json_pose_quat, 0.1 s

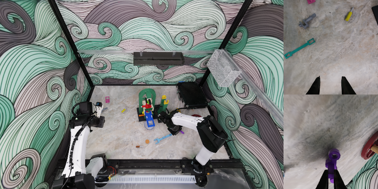R 237 -225 40, 15 -51 -85, 51 -69 50, 10. L 234 324 189, 47 -7 -88, -14 -99 0, 34. Camera -126 57 887, 64 0 -76, 0 -100 0
{"right": {"position": [0.237, -0.225, 0.040], "rotation": [0.275, 0.920, 0.279, -0.003], "gripper": 0.010}, "left": {"position": [0.234, 0.324, 0.189], "rotation": [0.017, 0.967, -0.068, 0.243], "gripper": 0.034}}

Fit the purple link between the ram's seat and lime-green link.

{"right": {"position": [0.241, -0.216, 0.075], "rotation": [0.276, 0.920, 0.275, 0.033], "gripper": 0.000}, "left": {"gripper": 0.035}}
